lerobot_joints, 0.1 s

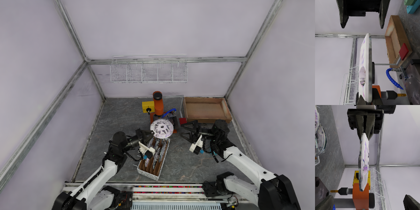R joints 11 60 30 29 -64 -91, 247 -103 266, 26 96 -1, 1 0 100, 86. L joints -25 63 30 32 42 90, 257 56 256, 38 -93 -3, -3 2 -100, 6. Camera -93 58 882, 66 -5 -75, -10 -99 -2
{"right_j1.pos": 11.0, "right_j2.pos": 60.3, "right_j3.pos": 30.0, "right_j4.pos": 29.0, "right_j5.pos": -63.9, "right_j6.pos": -90.7, "right_grip.pos": 93, "left_j1.pos": -25.2, "left_j2.pos": 63.1, "left_j3.pos": 29.7, "left_j4.pos": 31.7, "left_j5.pos": 41.8, "left_j6.pos": 90.1, "left_grip.pos": 6}

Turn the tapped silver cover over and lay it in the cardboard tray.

{"right_j1.pos": 11.0, "right_j2.pos": 60.3, "right_j3.pos": 30.1, "right_j4.pos": 29.0, "right_j5.pos": -63.9, "right_j6.pos": -90.7, "right_grip.pos": 94, "left_j1.pos": -25.3, "left_j2.pos": 62.6, "left_j3.pos": 29.8, "left_j4.pos": 32.0, "left_j5.pos": 41.8, "left_j6.pos": 89.7, "left_grip.pos": 0}
